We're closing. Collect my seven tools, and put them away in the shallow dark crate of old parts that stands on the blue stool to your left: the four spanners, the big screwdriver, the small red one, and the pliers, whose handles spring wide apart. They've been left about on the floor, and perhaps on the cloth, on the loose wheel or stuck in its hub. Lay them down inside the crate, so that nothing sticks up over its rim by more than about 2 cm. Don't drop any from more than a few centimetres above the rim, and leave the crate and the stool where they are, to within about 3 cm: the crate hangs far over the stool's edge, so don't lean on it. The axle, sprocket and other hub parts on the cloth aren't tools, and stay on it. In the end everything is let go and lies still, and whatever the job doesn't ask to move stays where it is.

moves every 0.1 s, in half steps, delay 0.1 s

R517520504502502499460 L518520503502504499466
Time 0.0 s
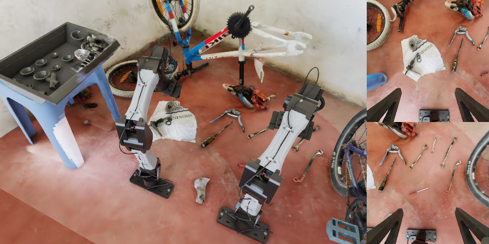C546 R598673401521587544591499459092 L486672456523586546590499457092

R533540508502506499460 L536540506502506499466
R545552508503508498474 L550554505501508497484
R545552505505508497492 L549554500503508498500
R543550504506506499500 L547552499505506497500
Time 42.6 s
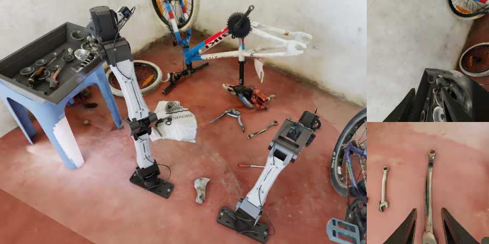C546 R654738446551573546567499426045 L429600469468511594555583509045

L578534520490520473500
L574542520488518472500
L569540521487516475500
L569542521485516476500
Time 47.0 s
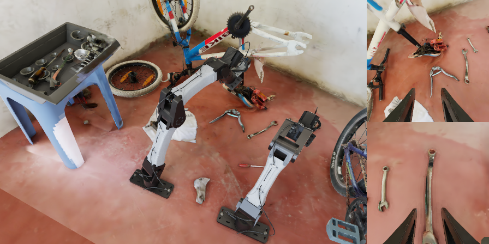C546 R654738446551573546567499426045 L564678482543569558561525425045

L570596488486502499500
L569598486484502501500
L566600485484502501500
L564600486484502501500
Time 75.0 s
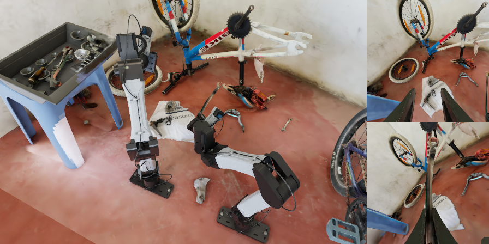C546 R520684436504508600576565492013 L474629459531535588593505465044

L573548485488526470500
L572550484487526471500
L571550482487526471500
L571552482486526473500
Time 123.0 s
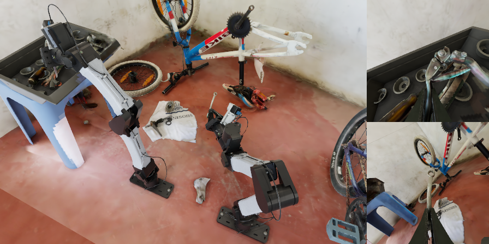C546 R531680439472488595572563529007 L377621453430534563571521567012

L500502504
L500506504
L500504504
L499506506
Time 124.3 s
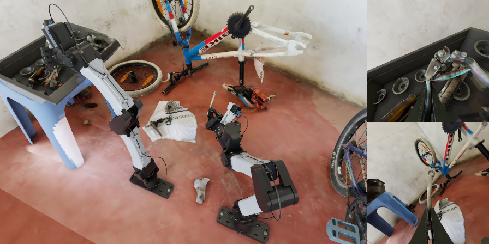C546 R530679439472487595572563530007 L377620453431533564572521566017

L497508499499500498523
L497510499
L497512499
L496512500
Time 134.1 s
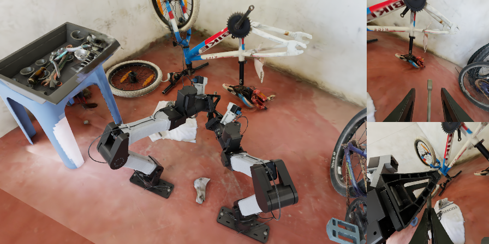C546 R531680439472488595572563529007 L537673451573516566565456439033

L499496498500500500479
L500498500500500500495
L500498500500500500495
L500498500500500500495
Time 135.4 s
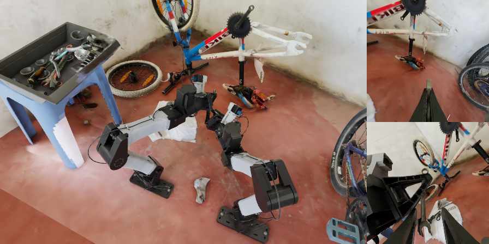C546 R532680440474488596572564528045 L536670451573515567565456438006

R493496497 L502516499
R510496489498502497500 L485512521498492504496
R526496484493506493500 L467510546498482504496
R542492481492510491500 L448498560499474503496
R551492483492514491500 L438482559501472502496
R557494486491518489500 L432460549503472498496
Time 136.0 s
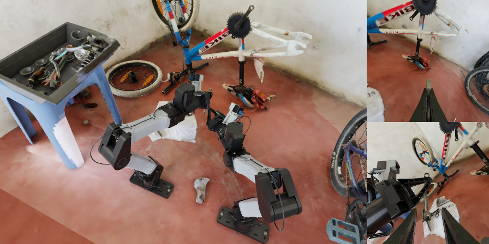C546 R535679436475493596575562524045 L530674459565520573573457447005

R557492486491518489500 L427440545507472493496
R545488493496514493500 L446442531509478492496
R545486493498514492500 L443434521508478490496
R546492491493516493500 L436426518508476490496
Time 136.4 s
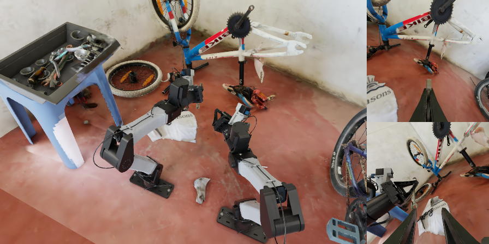C546 R540678433479497598578560518045 L522671465557520580578457455005

R541494491493514493500 L439426516509478488496
R543484490496514493500 L437416513510476487496
R548488490493516493500 L432418511506476487496
R543490490493516493500 L436420511506476487496
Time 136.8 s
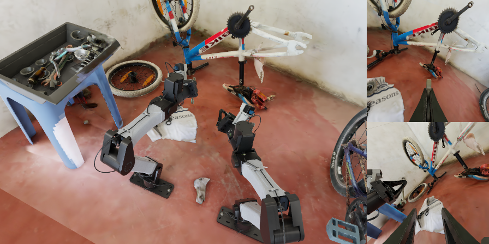C546 R546677431485503599581558511045 L512664468548520586583457464005

R541486486496514493500 L433412506509476485496
R544488487493516493500 L431410503508476486496
R544490487493516493500 L433412501508476486496
R543488485496516493500 L434406500509476485496
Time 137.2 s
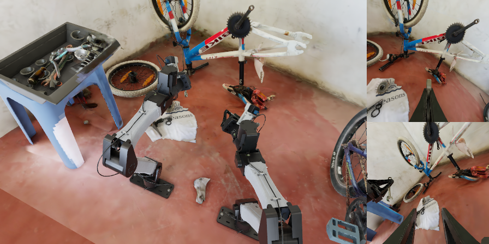C546 R550675428489507599583555505045 L503654470539518590585454473005

R546488483494516494500 L431408498508476486496
R544490484493516493500 L432412497509476488496
R542488484493516493500 L433410499509476488496
R541490482493516493500 L433416499507476489496
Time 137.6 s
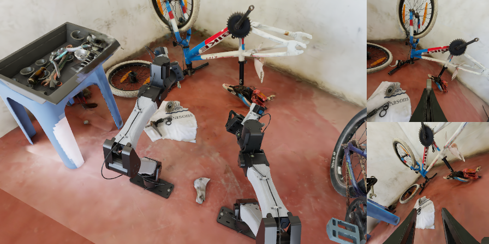C546 R554673425494509599585553500045 L494644470531515594585452480005

R542490481493516493500 L436420499505476490496
R544490480493516493500 L435418498507476489496
R544490480493516493500 L432418497507476489496
R540492480493516493500 L436422495507476489496
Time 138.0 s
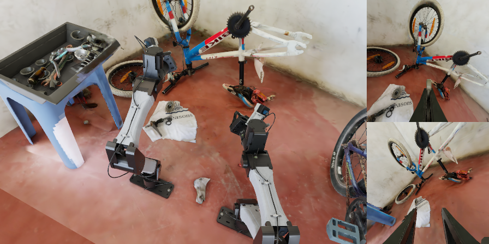C546 R560671421500513599586550493045 L483632471518514597586450491005

R537492480493514493500 L438422494507476489496
R539492476491516494500 L435422493507476489496
R539492479491516494500 L436428495508476490496
R537490477493516493500 L435428493510476489496
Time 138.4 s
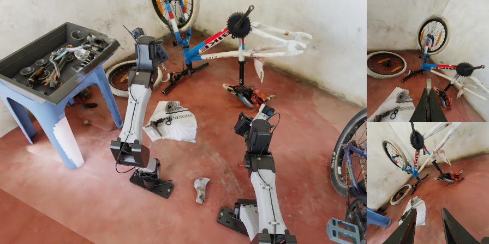C546 R563670417505516599587548488045 L475624471509513599585448500005

R540492473493516493500 L434430491508476490500
R537494477491516494500 L441438492508480490500
R536492475491516494500 L441438492511480491500
R537494472491516494500 L436438492508478490497
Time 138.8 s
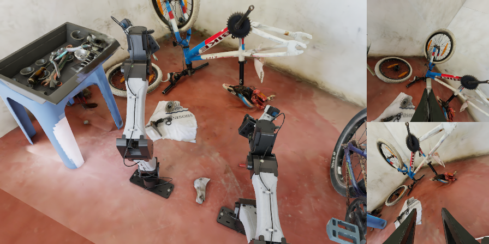C546 R567667413511519598588545481045 L463614471494511599583445511004

R534496475491516494500 L448448492508482490497
R534494472491516494500 L444448492511480491497
R537494468490516492500 L435448490511478491497
R534498475491516494500 L448456492509482492497
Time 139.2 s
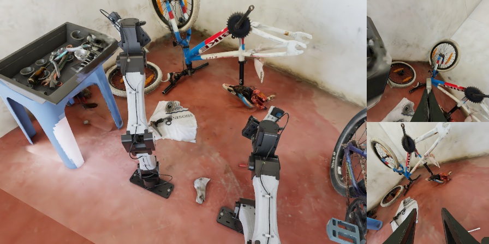C546 R571666408518523596587541474045 L452606471482509598580443520004

R530494472491514494500 L446458493509484492497
R531494467489516493500 L436460492511482491497
R529498475490514495500 L451464493511484491497
R530494472491516494500 L450470491509484492497
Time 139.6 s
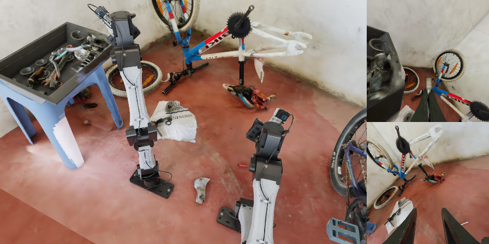C546 R574664403523524594587538469045 L443602471473507596576441526004

R533498466489518493500 L440468490511482491497
R535494457488520491500 L422468487511478491497
R535490455488522491500 L421474490511478491497
R533490454488522491500 L422480492510480489497
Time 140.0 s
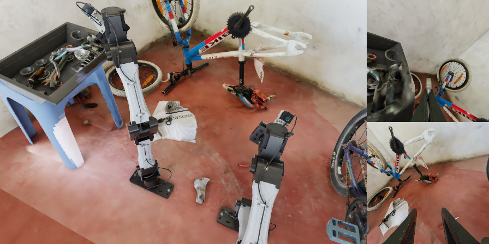C546 R577662397530527591586534462045 L431598470462505592571438532004

R533492451487522490500 L423484489510480489497
R532492450487524490500 L423490489510480489497
R532492450487524490500 L424496488508480490497
R530492449485524491500 L424502488505482490497
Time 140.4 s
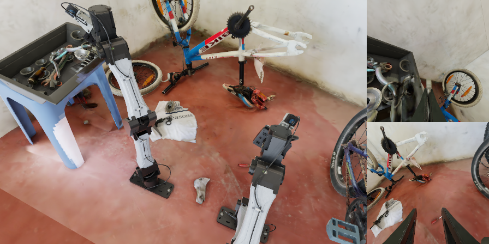C546 R580660390538530587584529453045 L417598469451505587564434540004

R531492448485526491500 L423504486505482490497
R527492448485524491500 L427516488503482489497
R528492445484526489500 L432526488499484487497
R523492446484526489500 L435536490494484487497
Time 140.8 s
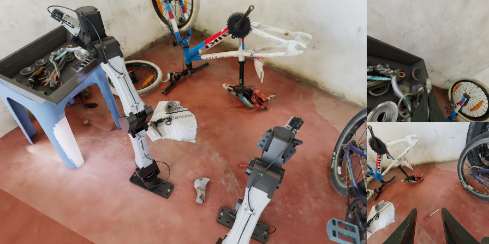C546 R583657380551534579578521441045 L402601468441509580555432548004

R519492446483524492500 L433544494492484486497
R519492444483528492500 L439550496489484486497
R522492440482532490500 L442554493487484487497
R520494445482530490500 L451550493485486488497
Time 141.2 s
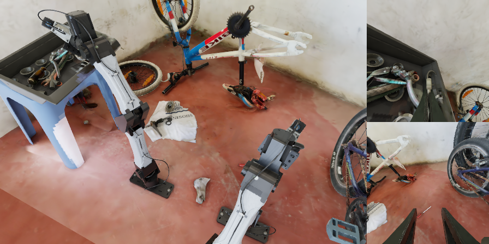C546 R584654372560536572572514432045 L392611468437521574546432558004

R516496453481526493500 L460546492487488490497
R509500464483518496500 L463540493489488493497
R507504481487512498500 L476520491492490498497
R509508485488512500500 L479522489492492498497
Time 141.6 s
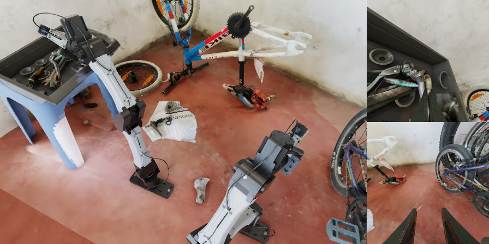C546 R584652365569536563565507424045 L388618468436529571540434563004

R509510485488510503500 L479522492490492499497
R506508487489508502500 L479522492490492499497
R510508487489512502500 L480524494489492497497
R512512485488512503500 L480522494492492498497
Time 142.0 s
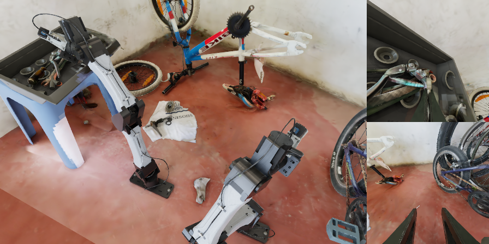C546 R584651363572536559562504422045 L386621467436534569538436567004

R512510488490510504500 L479514492493492500497
R510510489490508504500 L482510490494492501497
R513512487491510505500 L482512490494492501497
R514512489491510505500 L485506491497494502497
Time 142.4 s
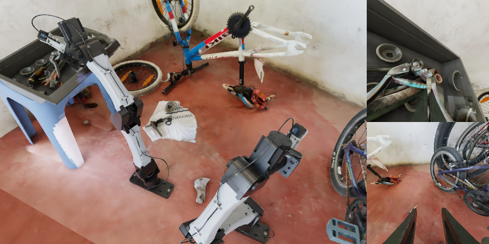C546 R584651362574536557561501420045 L385625468435538566535438570004

R515512491491510505500 L488506491497494502497
R515514493493510507500 L489500490497494502497
R515516493493510507500 L490498492498494501497
R514516496493508507500 L490496492499494503497
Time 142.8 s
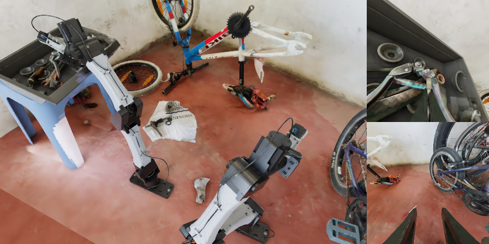C546 R584650361575535557560501420045 L384626467435539565535439571004

R514516496493508507500 L490494492500494504497
R515512498494506506500 L493494493
R511510498496506505500 L498498492
R507506496497504502500 L500496493
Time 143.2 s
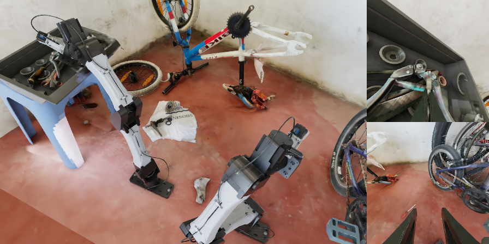C546 R585652361575538554558500419045 L383626467434539564534439572004

L501496494
L502496496
L502496496
L503496498
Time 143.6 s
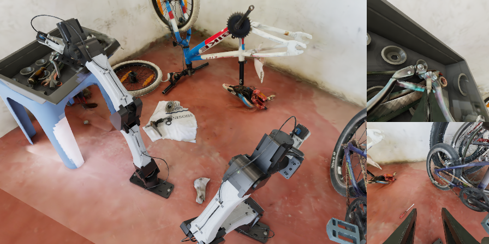C546 R586652360576539552557499418045 L382626467433539563533440572004

L503496498
L504494500
L503496501
L503496501
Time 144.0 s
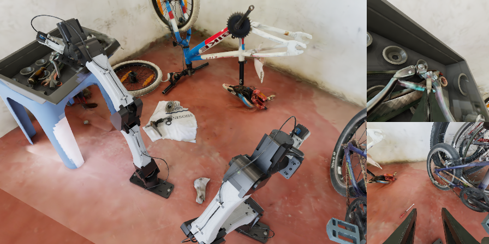C546 R586652360576539553557499418045 L383626466433539563533440572004

L503496501
L503496501
L503496501
L503496501
L503496501
L503496501
L503496501
L503496501
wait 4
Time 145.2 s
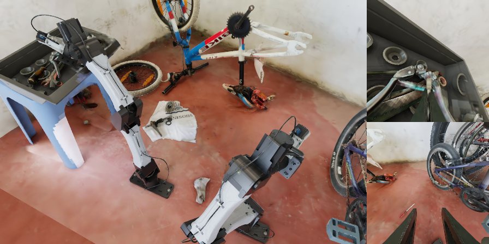C546 R586652360576539553557499418045 L383625466433538563534439572004

hold
L498502501500500500537
L498502501500500500537
L500502500499500498522
hold
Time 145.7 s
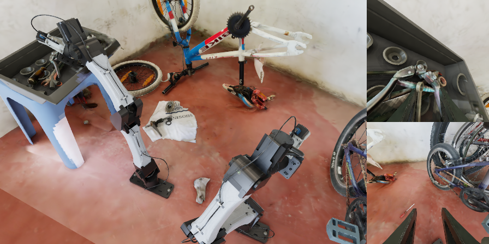C546 R586652360576539553557500418045 L383625466433538563534439572039

hold
L493514507
L513500490499502498500
L534482472501502502500
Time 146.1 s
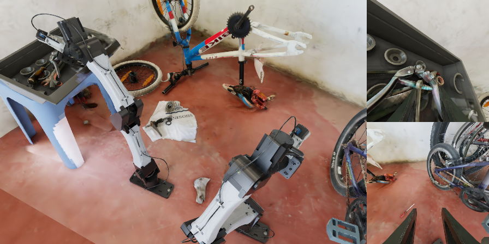C546 R586652360576539553557500418045 L384623465432537564534439572040

L556450477505512516500
L574420483508522528500
L586410494509530537500
L593418506504534537500
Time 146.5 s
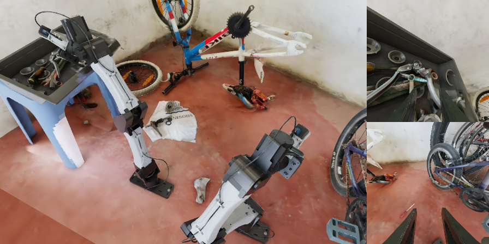C546 R586652360576539553557500418045 L390616462432529568542440568040

L593440511499536533500
L592456512497534530500
L566472509496526521500
L570482506494524518500
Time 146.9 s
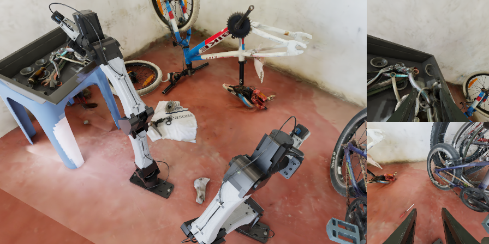C546 R586652360576539553557500418045 L404605463440516579562447558040

L574486509493526519500
L588490509493532519500
L595494502491532520500
L597504501490532518500
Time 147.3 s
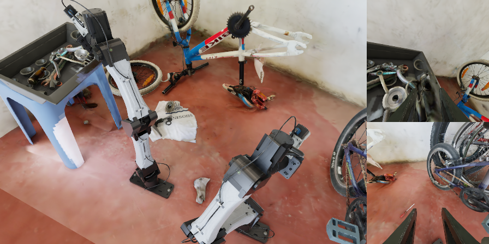C546 R586652360576539553557500418045 L418602464452513587576456548040

L594510503489532516500
L589520507488532515500
L587526508487534513500
L586534506487534513500
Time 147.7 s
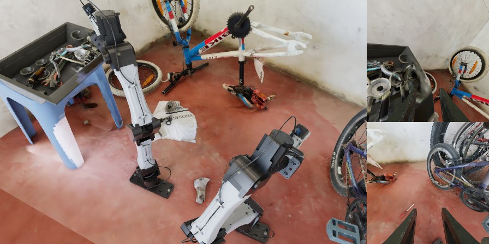C546 R586652360576539553557500418045 L432602464464513593585463538040

L586536503487534513500
L587538500487534513500
L584536500488534512500
L582542499488532512500
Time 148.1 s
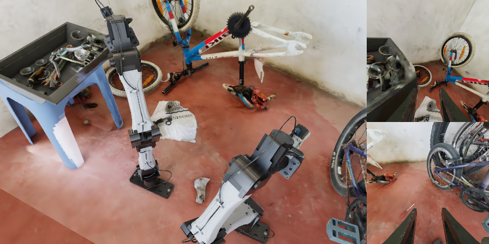C546 R586652360576539553557500418045 L448608463483518597593471522040

L580546500488532512500
L577548499488532512500
L574548499488532512500
L572550498488532512500
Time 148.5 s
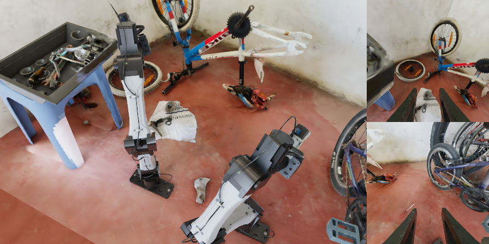C546 R586652360576539552557500418045 L460614463498523597597476507040

L572552498490532511500
L572554498491532512500
L573556497491532512500
L571558496491530512500
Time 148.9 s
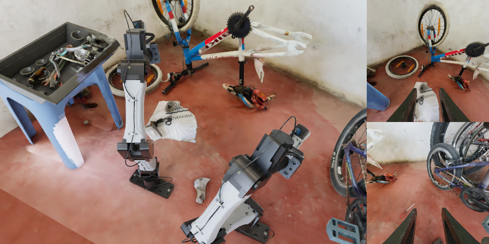C546 R586652360576539552557500418045 L474623462516529594598482489040

L568558496493530511500
L565560495493528511500
L567560494493528511500
L566562492493528511500
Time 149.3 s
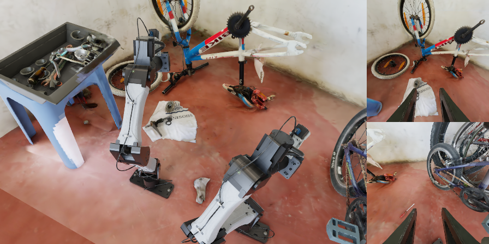C546 R586652360576539552557500418045 L486632460531534589595486472040

L564562493493526511500
L563564492493526511500
L563564492493526511500
L561564488493526511500
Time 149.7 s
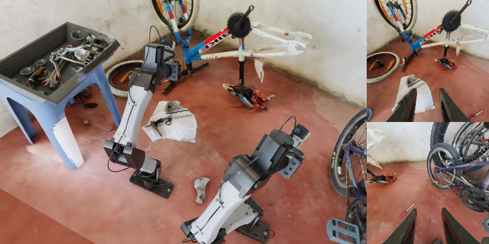C546 R586652360576539552557500418045 L495641459541539582591489460040

L561564488495526510500
L562564486495526510500
L562566483495526510500
L561566481495526510500
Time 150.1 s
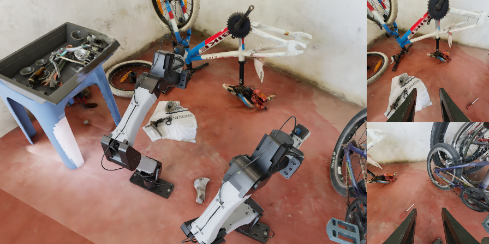C546 R586652360576539552557500418045 L506650457551544574584491447040

L561566481497526511500
L560566479497526511500
L559568478496526512500
L558568476495526510500
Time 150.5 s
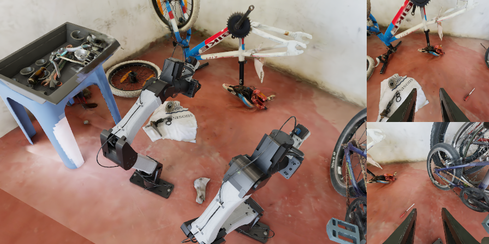C546 R586652360576539552557500418045 L517661453560548564575495434040

L561570477495526510500
L562574476493526511500
L563578473493526511500
L562578471493526511500
